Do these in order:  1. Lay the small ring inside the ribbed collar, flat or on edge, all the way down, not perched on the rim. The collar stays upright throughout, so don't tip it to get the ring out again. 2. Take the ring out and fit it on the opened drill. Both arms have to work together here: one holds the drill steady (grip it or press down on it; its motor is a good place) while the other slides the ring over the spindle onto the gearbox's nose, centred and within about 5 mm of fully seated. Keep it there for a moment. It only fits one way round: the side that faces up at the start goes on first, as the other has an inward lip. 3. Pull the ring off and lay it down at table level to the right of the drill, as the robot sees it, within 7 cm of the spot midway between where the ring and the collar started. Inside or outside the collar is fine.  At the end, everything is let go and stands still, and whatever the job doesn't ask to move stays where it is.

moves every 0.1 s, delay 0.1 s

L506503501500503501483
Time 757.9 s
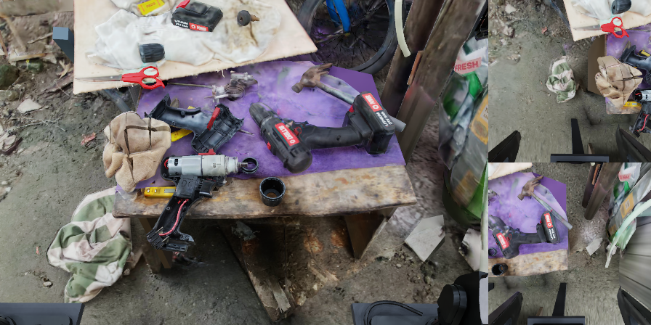C553 R581555344501588548600499500092 L403558344500590544600500501092

L512506501500507501483
L528512503499517503476
L541515505500525505483
L557522505500535507476
L566526505500541508483
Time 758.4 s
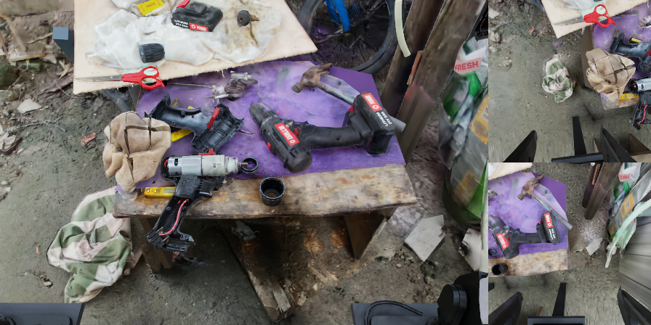C553 R581555344501588548600499500092 L413564346506591541598501482055

L571529504500545509475
L572530506500547509482
L572535507498548509488
L572538507498549510495
L574537507498549509500
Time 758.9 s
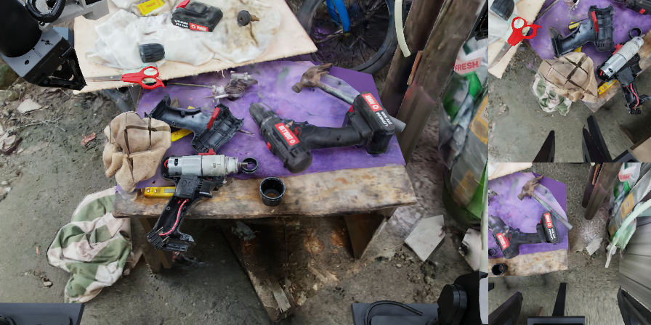C553 R581555344501588548600499500092 L444578348520593530569509428023

L575536506498550508500
L577532508499551507500
L581526512501552504500
L582529513501552502500
L582536512500553502500
